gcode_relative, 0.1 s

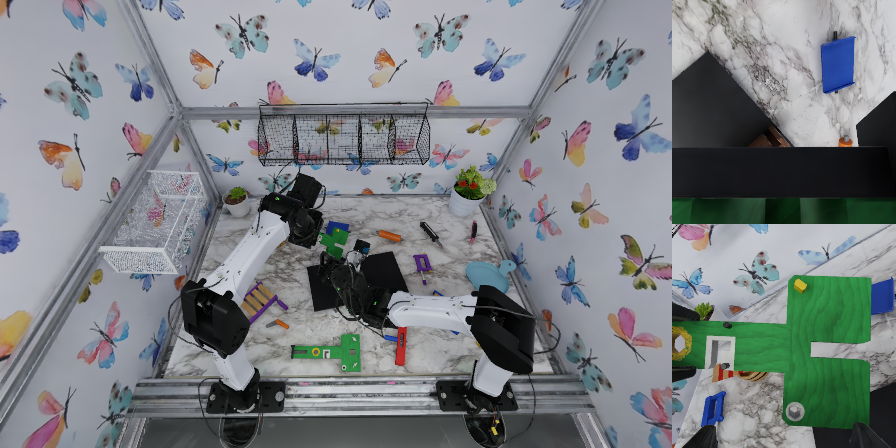R 321 73 184, 90 33 -31, 7 -78 -62, 67. L 376 129 227, 40 -19 -90, 83 -33 44, 31. Camera -117 68 881, 63 0 -78, -1 -100 0

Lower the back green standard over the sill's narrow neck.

T1 G91 G1 X-2.7 Y-0.8 Z1.0 A0.0 B0.0 C0.0 S67.7
T2 G91 G1 X0.0 Y0.0 Z0.0 A0.0 B0.0 C0.0 S0.0
